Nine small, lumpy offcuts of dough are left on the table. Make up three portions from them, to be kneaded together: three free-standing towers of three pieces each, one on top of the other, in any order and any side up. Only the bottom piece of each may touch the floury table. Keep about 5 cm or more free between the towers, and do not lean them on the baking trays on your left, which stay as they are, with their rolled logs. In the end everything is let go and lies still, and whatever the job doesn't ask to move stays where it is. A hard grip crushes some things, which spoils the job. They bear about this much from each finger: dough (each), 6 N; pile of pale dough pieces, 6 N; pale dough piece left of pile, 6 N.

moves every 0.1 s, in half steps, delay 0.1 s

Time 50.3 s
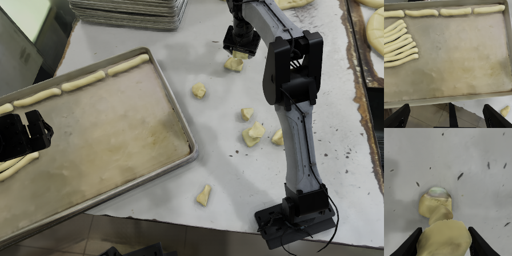C564 R532661395507598518593500463056 L416602298486589544595500530095

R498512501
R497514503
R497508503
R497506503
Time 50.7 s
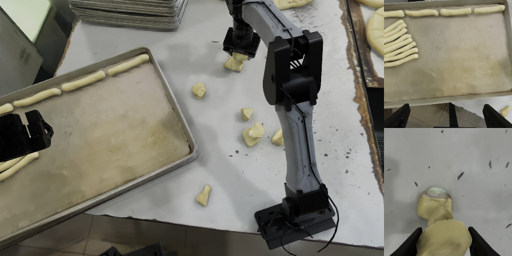C564 R532663395507598518593500463056 L416602298486589544595500530095

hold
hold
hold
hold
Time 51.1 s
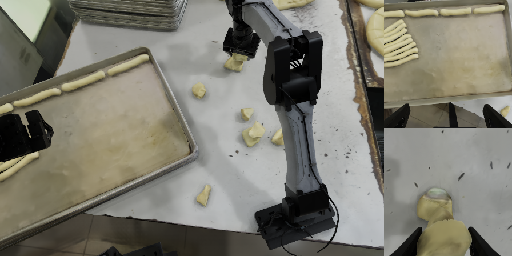C564 R532663395507598518593500463056 L416602298486589544595500530095

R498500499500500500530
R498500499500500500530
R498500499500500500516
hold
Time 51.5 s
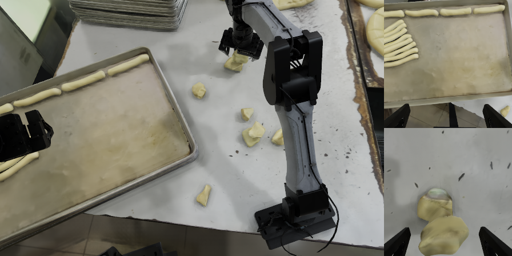C564 R532663395507598519593500463086 L416602298486589544595500530095

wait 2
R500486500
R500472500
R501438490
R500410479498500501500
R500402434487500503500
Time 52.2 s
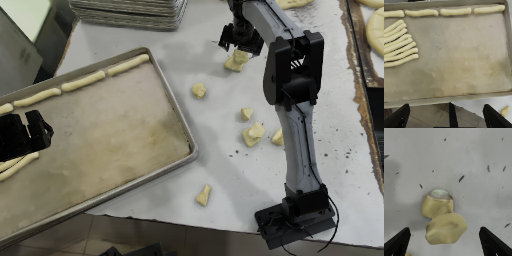C564 R532657396507598521593501463086 L416602298486589544595500530095

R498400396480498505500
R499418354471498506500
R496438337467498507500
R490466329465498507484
